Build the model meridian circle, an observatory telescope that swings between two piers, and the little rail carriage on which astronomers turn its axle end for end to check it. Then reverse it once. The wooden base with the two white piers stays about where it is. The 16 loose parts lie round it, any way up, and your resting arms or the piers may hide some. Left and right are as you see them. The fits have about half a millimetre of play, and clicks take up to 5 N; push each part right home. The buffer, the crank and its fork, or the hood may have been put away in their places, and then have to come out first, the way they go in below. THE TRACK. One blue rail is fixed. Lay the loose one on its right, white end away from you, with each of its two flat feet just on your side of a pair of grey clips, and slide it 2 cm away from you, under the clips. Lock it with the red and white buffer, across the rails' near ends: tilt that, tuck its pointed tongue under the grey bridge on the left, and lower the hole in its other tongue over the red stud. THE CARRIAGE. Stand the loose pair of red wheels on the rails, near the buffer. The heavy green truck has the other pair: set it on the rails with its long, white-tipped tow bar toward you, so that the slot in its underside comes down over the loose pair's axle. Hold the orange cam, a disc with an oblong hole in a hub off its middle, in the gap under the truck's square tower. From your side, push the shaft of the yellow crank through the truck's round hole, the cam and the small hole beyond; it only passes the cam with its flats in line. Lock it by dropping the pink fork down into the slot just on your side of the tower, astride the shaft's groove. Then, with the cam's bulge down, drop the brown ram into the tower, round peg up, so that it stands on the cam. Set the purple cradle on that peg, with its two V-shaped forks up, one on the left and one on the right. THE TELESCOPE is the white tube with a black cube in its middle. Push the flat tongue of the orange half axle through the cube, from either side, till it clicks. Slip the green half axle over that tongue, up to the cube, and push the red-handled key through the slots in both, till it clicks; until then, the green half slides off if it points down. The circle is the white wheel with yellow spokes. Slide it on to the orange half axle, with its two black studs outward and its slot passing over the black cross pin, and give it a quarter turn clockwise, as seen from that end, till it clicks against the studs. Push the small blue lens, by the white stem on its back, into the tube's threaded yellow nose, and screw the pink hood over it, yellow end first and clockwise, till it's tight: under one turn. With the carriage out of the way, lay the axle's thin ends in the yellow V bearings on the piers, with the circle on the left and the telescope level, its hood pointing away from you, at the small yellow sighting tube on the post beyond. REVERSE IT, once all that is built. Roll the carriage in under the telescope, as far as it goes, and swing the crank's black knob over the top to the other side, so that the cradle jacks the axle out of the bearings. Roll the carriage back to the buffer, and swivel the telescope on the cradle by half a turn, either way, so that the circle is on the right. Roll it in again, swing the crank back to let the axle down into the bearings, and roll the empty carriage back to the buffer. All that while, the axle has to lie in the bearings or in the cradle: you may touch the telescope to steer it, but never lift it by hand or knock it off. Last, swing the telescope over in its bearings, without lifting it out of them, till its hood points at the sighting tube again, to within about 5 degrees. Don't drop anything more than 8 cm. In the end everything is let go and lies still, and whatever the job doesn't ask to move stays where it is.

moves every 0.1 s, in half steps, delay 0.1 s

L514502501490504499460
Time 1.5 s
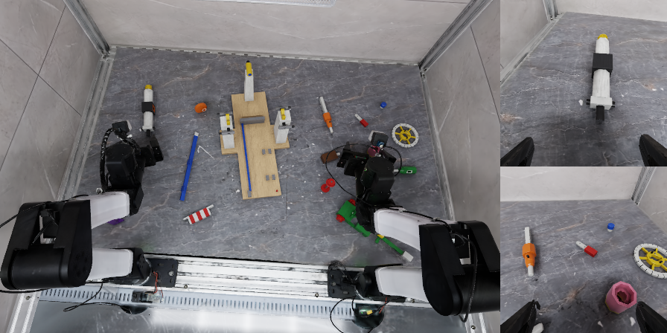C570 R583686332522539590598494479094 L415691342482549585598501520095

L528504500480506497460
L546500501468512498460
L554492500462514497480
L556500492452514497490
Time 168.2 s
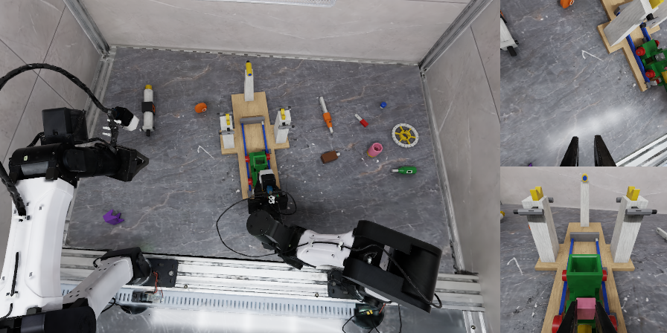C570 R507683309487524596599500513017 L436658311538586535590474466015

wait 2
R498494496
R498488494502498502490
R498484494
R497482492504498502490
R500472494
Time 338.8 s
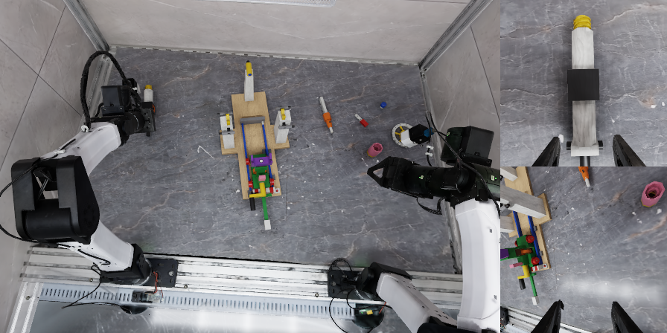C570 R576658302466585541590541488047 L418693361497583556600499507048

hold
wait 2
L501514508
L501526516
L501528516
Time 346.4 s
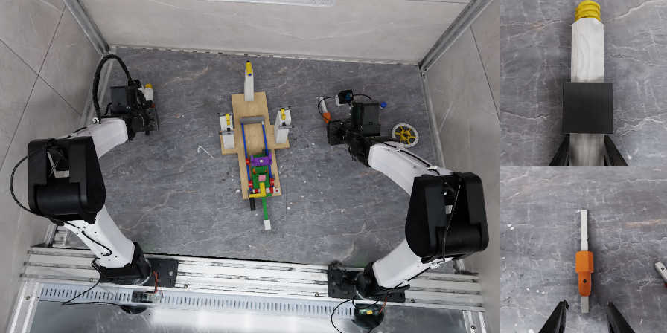C570 R565694355489574566599500516038 L417703367495583555600501508028

R497522518
R497520518
R495514516
R495510520500500502500
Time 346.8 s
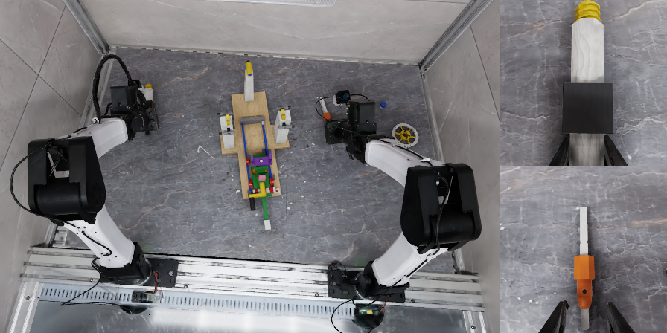C570 R565698357489575565599500516038 L417703367495583555600501508028

R495510516
R497510512
R499512510
R499514508
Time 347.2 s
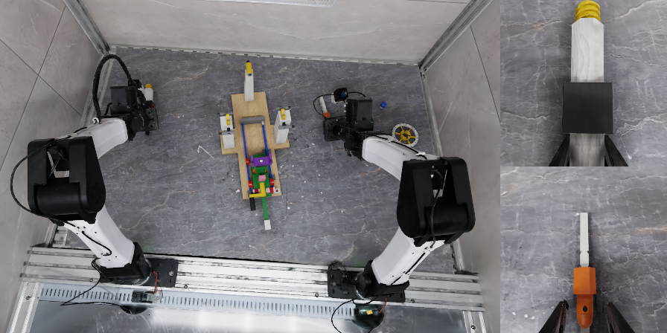C570 R564700360489575565599500516038 L417703367495583555600501508028

R499510508
R498508506
R498502504
hold
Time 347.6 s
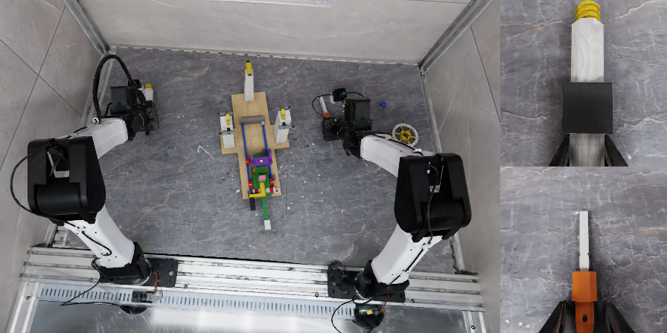C570 R564702361489575565599500516038 L417703367495583555600501508028

hold
hold
R500500500500500500467
R500502500500500500467
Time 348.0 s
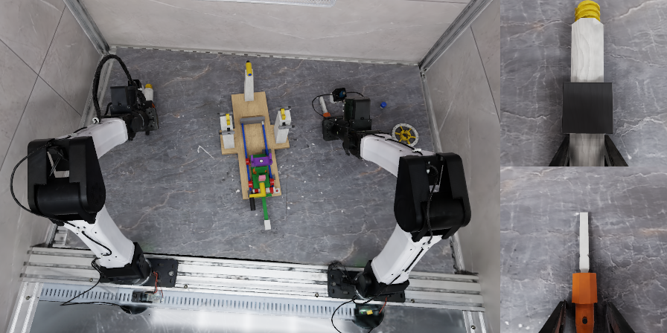C570 R564702361489575565599500516029 L417703367495583555600501508028

R500502500500500500486
R500502500500500500491
R500500500500500500491
R500502500500500500491
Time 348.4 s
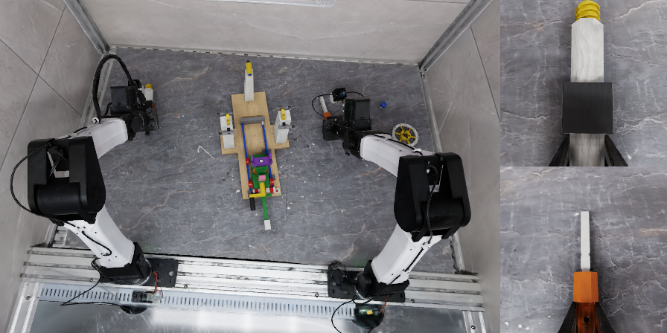C570 R564702362489575565599500516015 L417703367495583555600501508028

hold
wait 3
R500490498
R500480500
R498468498
